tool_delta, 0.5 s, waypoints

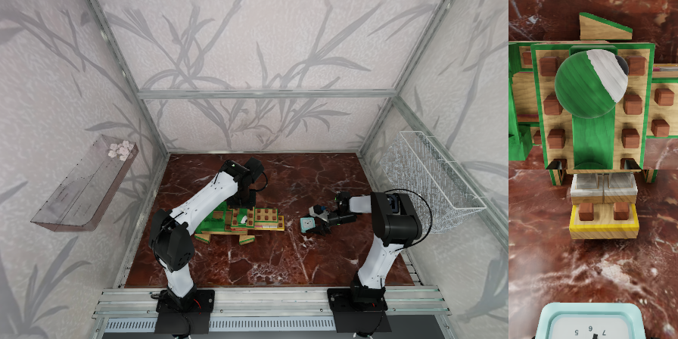R 228 854 399, -89 46 1, 2 3 100, 63. L -50 713 410, 0 99 15, 100 1 -4, 37. Camera 886, -1 77 64, 100 1 0

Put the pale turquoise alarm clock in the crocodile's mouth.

R507499511501510495459 L500500500500500500499
